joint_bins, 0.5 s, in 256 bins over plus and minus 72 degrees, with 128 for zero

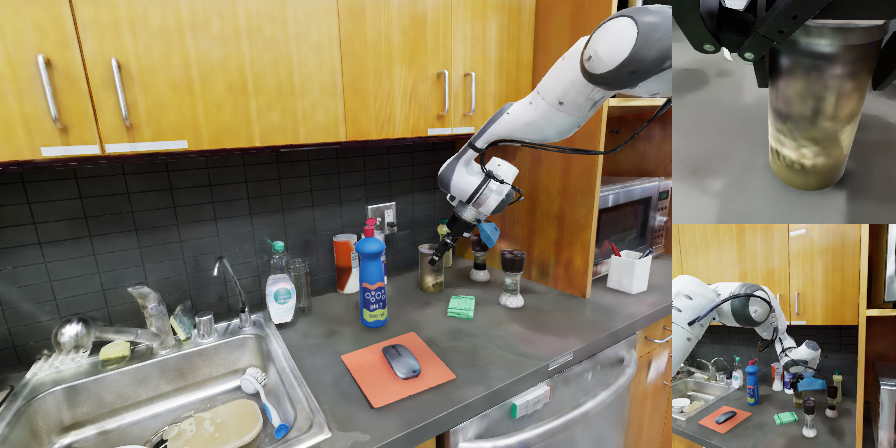R joints -17 37 10 -100 45 155 -85, 747 -67 99, 45 33 -83, 59 -81 -1, 73. Camera -21 575 441, 90 -38 -21, -40 -91 -8

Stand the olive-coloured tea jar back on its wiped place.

128 128 128 128 128 128 128 255
